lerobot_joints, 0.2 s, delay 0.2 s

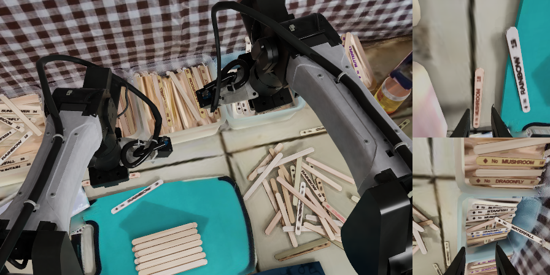R joints 7 129 121 -64 1 -89, 510 -172 130, 31 2 -95, 94 11 31, 32. L joints -15 138 117 -70 0 74, 449 112 35, -1 1 -100, -100 -2 1, 22. Camera 147 6 758, 42 -10 -90, -22 -97 1
{"right_j1.pos": 6.8, "right_j2.pos": 129.5, "right_j3.pos": 120.9, "right_j4.pos": -63.7, "right_j5.pos": 1.4, "right_j6.pos": -89.4, "right_grip.pos": 35, "left_j1.pos": -15.0, "left_j2.pos": 138.3, "left_j3.pos": 117.2, "left_j4.pos": -70.3, "left_j5.pos": 0.1, "left_j6.pos": 73.9, "left_grip.pos": 24}

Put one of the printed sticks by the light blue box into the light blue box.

{"right_j1.pos": 7.7, "right_j2.pos": 114.1, "right_j3.pos": 105.3, "right_j4.pos": -60.7, "right_j5.pos": 1.5, "right_j6.pos": -87.8, "right_grip.pos": 46, "left_j1.pos": -15.0, "left_j2.pos": 138.3, "left_j3.pos": 117.2, "left_j4.pos": -70.3, "left_j5.pos": 0.1, "left_j6.pos": 73.9, "left_grip.pos": 24}
